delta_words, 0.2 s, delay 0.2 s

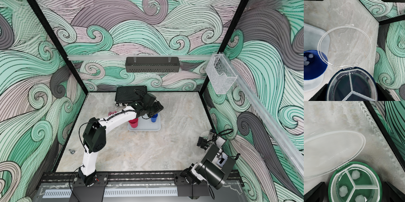R 407 884 352, 22 77 60, 94 0 -35, 92. L 55 719 521, 56 69 46, 71 -69 15, 73. Camera 898, 1 77 64, 100 -1 0

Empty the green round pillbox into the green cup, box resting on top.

R right 0 tipaway 0 open 1 L right 3 down 3 away 4 tipleft 1 close 11
